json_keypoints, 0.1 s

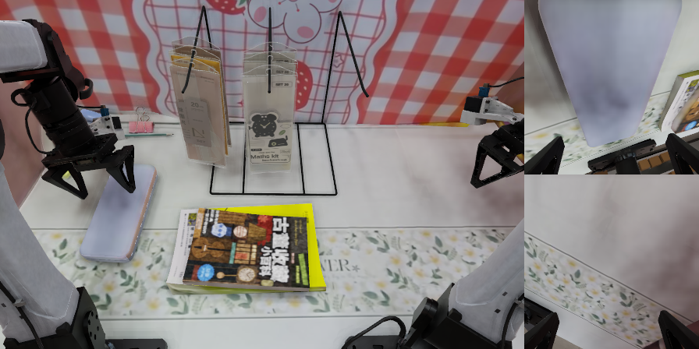R 265 -408 112, -11 21 -97, 42 -88 -24, 94. L 267 265 76, -27 -22 -94, -5 -97 24, 94. Camera -81 0 551, 62 -2 -78, -2 -100 1
{"right": {"points": [278.3, -433.2, 229.0, 241.6, -357.7, 126.1, 288.9, -457.7, 98.9]}, "left": {"points": [299.6, 290.9, 188.6, 264.4, 209.5, 89.8, 269.6, 319.8, 62.5]}}

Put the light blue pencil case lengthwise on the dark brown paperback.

{"right": {"points": [278.3, -433.1, 228.9, 241.5, -357.3, 126.1, 288.9, -457.9, 98.7]}, "left": {"points": [303.2, 291.1, 187.5, 266.9, 210.7, 88.0, 271.7, 322.2, 62.2]}}
